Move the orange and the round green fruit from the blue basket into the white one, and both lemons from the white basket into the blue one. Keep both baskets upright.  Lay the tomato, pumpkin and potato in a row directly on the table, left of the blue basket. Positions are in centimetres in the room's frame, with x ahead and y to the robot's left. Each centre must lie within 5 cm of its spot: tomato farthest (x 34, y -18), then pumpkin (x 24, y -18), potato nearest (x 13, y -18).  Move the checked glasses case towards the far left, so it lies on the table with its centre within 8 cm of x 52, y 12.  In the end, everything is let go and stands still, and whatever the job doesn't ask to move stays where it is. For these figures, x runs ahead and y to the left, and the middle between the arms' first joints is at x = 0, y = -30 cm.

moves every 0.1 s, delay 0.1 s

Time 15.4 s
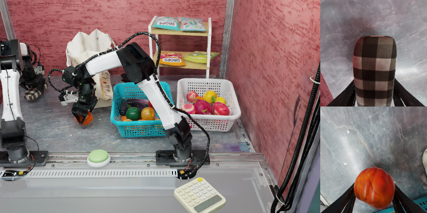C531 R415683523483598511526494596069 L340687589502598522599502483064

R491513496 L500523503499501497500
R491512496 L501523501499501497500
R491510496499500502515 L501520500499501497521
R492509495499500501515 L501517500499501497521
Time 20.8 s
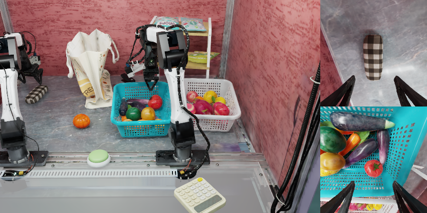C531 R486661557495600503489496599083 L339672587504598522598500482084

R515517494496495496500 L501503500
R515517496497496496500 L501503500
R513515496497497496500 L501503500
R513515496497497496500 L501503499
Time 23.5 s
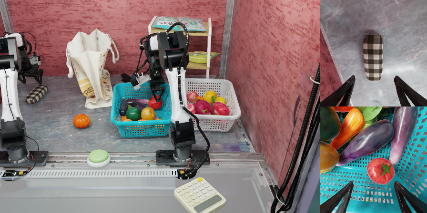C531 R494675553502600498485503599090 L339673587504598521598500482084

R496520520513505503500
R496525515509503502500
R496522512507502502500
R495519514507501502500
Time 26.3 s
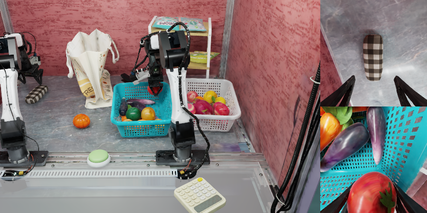C531 R492670562499599514491486599073 L339673587504598521598500482084

R504491486496499499500
R503491490
R503491492
R502491494
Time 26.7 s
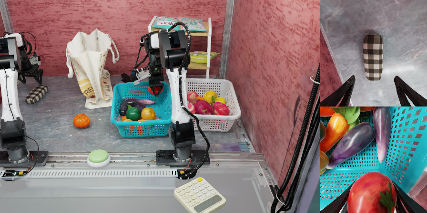C531 R493669559500600510491490599073 L339673587504598521598500482084

R501491496
R500494498
R499497500
hold
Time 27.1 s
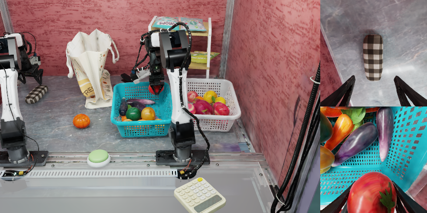C531 R493667558500600509490491599073 L339673587504598521598500482084

R499500502
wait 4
R492486499501494501500
R485471498502488502500
R473469494503485502500
R463475487502483502500
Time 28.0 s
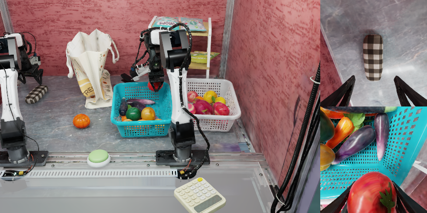C531 R491662559499599513485487598073 L339673587504598521598500482084

R462486482499485502500
R461493482499487502500
R460497485500489502500
R463500487500491501500
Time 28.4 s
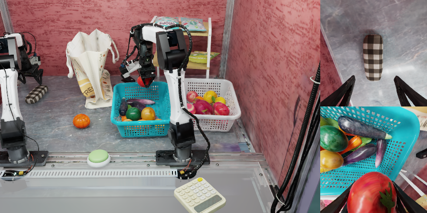C531 R479656555495599514470485594073 L339673587504598521598500482084

R460500488500491502500
R459502489500491502500
R461505490500492501500
R458510489499491501500
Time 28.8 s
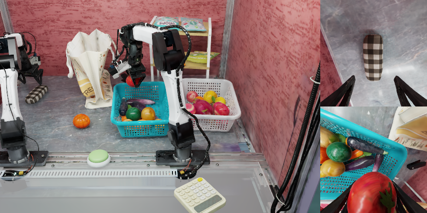C531 R467653551491598517458481589073 L339673587504598521598500482084

R457512490499491501500
R456512492499491501500
R454510492500491501500
R453510492501491502500
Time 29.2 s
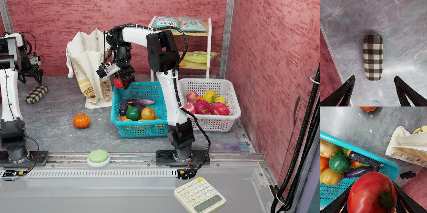C531 R454654548488598516448480583073 L339673587504598521598500482084

R453510491500491501500
R466511494500494501500
R466512495500494500500
R465514493499494500500
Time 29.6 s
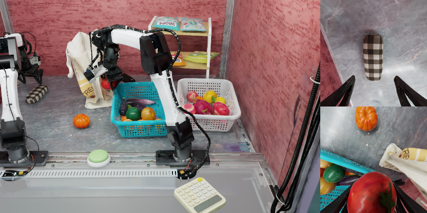C531 R440653545484597517439477576073 L339673587504598521598500482084

R456514492500492500500
R453521491500489500500
R456527491500488499500
R461529494500488499500
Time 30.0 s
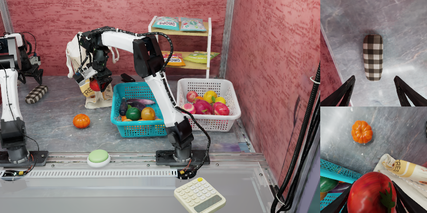C531 R427655542480597517433474569073 L339673587504598521598500482084

R465535500500492500500
R467540503500495501500
R470543505
R474548508
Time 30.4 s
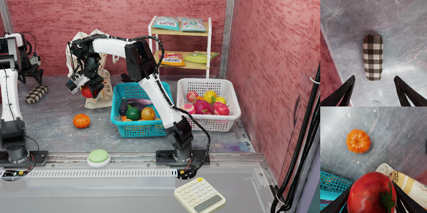C531 R418663542480597516427475564073 L339673587504598521598500482084

R478548509
R482546509
R488538506
R490536505
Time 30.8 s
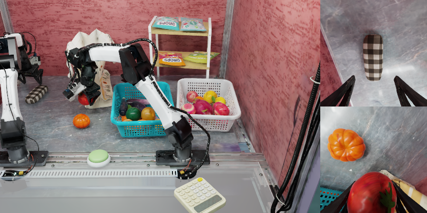C531 R413673544479596516427474563073 L339673587504598521598500482084

R492534504
R493534503
R495535502
R496533502
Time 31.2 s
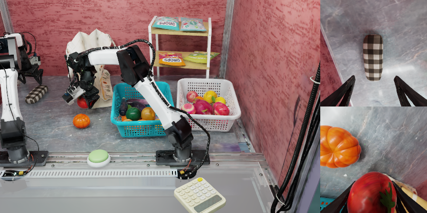C531 R411678546478596517427472562073 L339673587504598521598500482084

R497528501
R497526501
R498527500
R498528500
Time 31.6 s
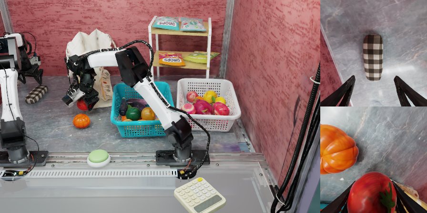C531 R410681546478596517427472562073 L339673587504598521598500482084

R498530500
R499528500
R500526499498500498515
R501523499498500498515
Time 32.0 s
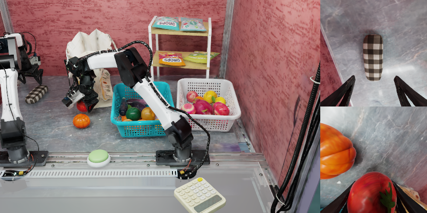C531 R410683547478596517427472562075 L339673587504598521598500482084

R501521498498500498510
R501521498
R501521498498500498500
R501519498498500498500
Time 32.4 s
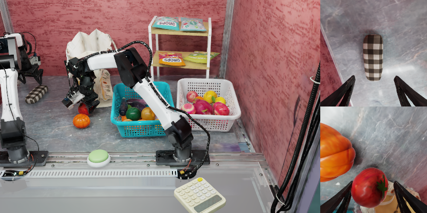C531 R410685547478596517427472562087 L339673587504598521598500482084

R501513499
R500504499
R499498500
R499497500
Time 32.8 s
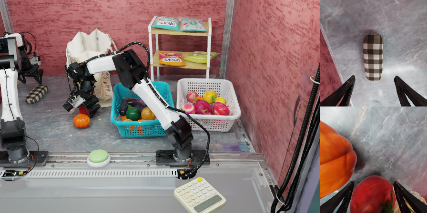C531 R410689547480597516426474563087 L339673587504598521598500482084

R500497500
R500497500
R500497500
R500497500
R500497500
R500498500
R500498500
R500498500
R500498500
R500481500
R500465500
R500449497500501500500
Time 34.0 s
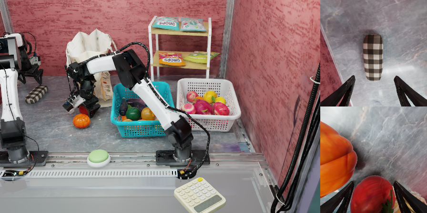C531 R410688547480597515426475563087 L339673587504598521598500482084

R501442493500503500500
R513441485498507498500
R523440478496511497500
R535447479496513496500
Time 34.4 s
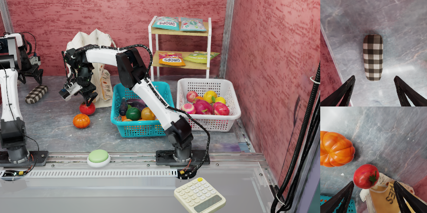C531 R409672546478596516429473565087 L339673587504598521598500482084

R542450485498514497500
R547462495499513498500
R550476501499513498500
R552489510499512498500
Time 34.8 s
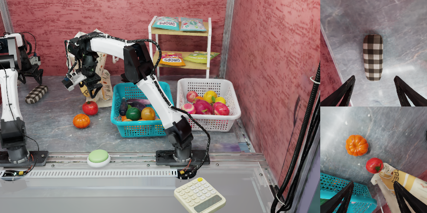C531 R419659541482597515435477572087 L339673587504598521598500482084

R551495513500511498500
R536495512502508500500
R533492512503507502500
R534490513503507502500
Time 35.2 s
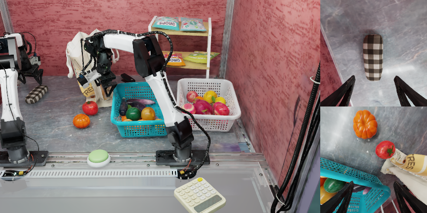C531 R436659543487598513443482580087 L339673587504598521598500482084

R540491513502507502500
R543490514502507502500
R543492513502506502500
R541493511502506501500
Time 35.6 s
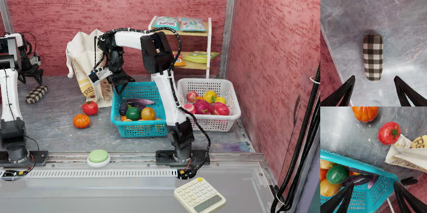C531 R449658547489598514451482585087 L339673587504598521598500482084

R540494510501505501500
R541494510501505501500
R538495509501505501500
R539495509501505501500
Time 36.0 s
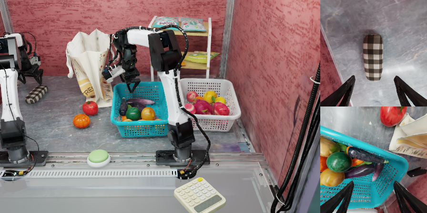C531 R463658550490599514458483589087 L339673587504598521598500482084

R539495509501504501500
R535495508501504501500
R537495508501504500500
R538496507500504500500
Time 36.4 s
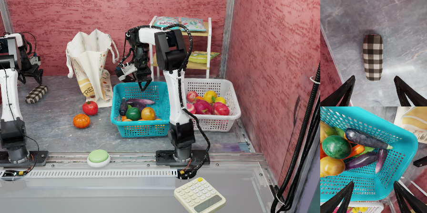C531 R476657553491599514465483592087 L339673587504598521598500482084

R534496505500503500500
R537497505500504500500
R538497504499504500500
R532497503499503500500
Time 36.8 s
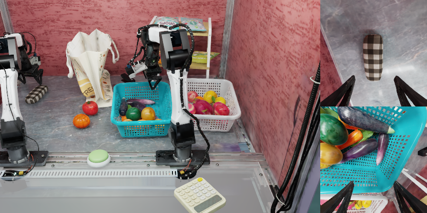C531 R488657556492599515471484594087 L339673587504598521598500482084

R536497503499504500495
R537496503499503500495
R532496502499503500495
R536496503499504499500
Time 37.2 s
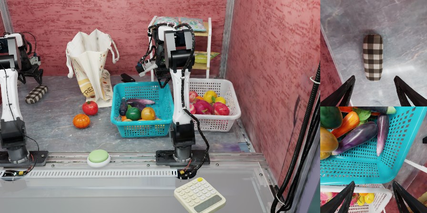C531 R500657559493599515477484596082 L339673587504598521598500482084

R536496505499504499500
R532496505499503500500
R536498507498504500500
R538502507497504500500
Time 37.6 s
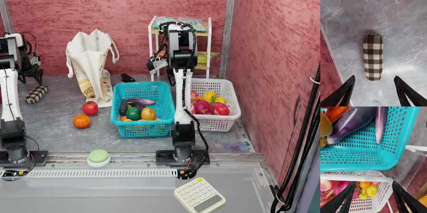C531 R511655561494598516484483597081 L339673587504598521598500482084

R534504506496503500500
R537505505496504499500
R537503506496504499500
R537503506496504500500
